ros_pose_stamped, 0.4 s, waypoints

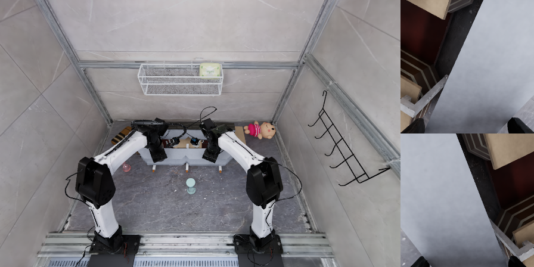R 382 -120 140, 29 1 -96, 88 -39 27, 70. L 386 155 136, 28 3 -96, -88 -39 -26, 72. Camera -125 -53 888, 65 -1 -76, 0 -100 0
right_pose: {position: {x: 0.3820, y: -0.1200, z: 0.1396}, orientation: {x: 0.824, y: 0.547, z: 0.126, w: 0.079}}
right_gripper: {position: 0.0704}
left_pose: {position: {x: 0.3863, y: 0.1554, z: 0.1356}, orientation: {x: -0.827, y: 0.545, z: -0.109, w: 0.088}}
left_gripper: {position: 0.0718}

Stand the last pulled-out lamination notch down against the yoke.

right_pose: {position: {x: 0.4285, y: -0.1188, z: 0.1935}, orientation: {x: 0.804, y: 0.499, z: 0.280, w: 0.163}}
right_gripper: {position: 0.0686}
left_pose: {position: {x: 0.4314, y: 0.1477, z: 0.1908}, orientation: {x: -0.803, y: 0.504, z: -0.270, w: 0.166}}
left_gripper: {position: 0.0682}
